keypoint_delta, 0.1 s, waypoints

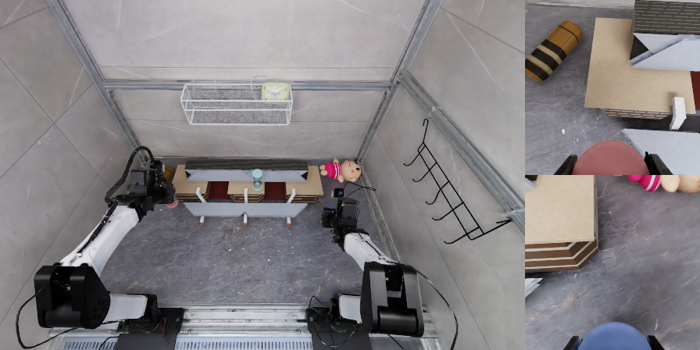R 280 793 482, 6 65 75, 100 0 -8, 42. L -361 696 518, -3 69 72, 100 1 4, 43. Camera 888, 0 76 65, 100 0 0

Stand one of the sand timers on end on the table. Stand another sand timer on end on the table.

R501508510505500500493500501 L462508478487488512500488509
